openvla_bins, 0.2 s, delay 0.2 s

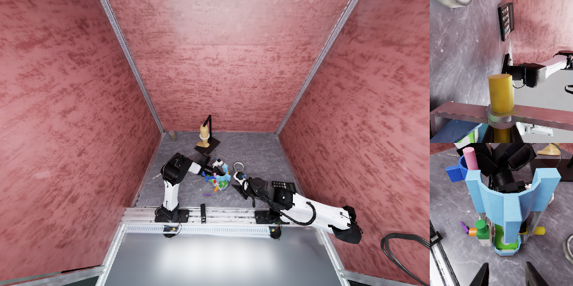R 119 234 694, -67 -6 74, 60 -63 49, 33. L 60 241 848, 92 39 -7, 16 -52 -84, 14. Camera 873, 1 -64 -77

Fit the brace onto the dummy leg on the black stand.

128 128 128 128 128 128 91 128 128 128 128 128 128 0
